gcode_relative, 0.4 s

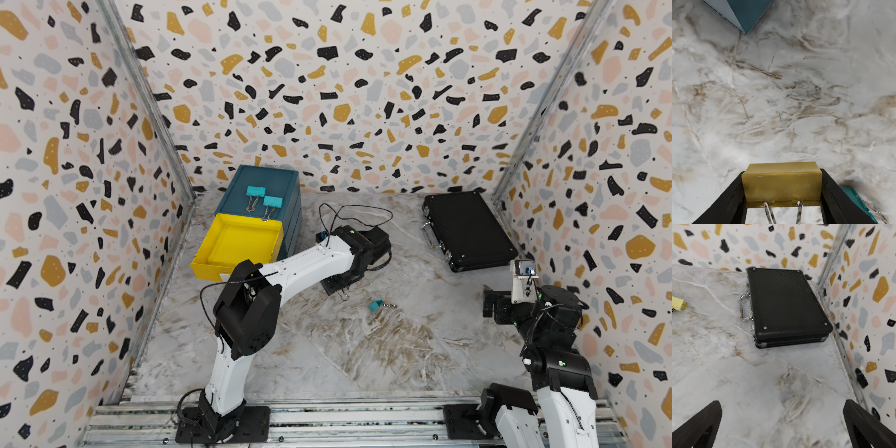R 233 -347 210, 88 -14 -46, -7 -98 16, 89. L 311 58 120, 34 23 -91, 51 -86 -3, 49. Camera -147 76 874, 66 -3 -75, -1 -100 3

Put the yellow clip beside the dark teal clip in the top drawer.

T2 G91 G1 X-2.0 Y55.2 Z71.7 A-1.5 B-0.1 C-10.5 S5.5
